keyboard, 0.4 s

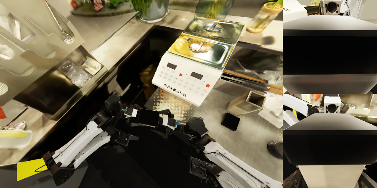R -8 509 95, -97 4 24, 24 -8 97, 94. L -67 509 113, 95 21 -22, -23 6 -97, 74. Camera 734, -14 88 46, 99 16 0

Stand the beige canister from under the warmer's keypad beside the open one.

R> a5 f1 w1 L> w1 x41
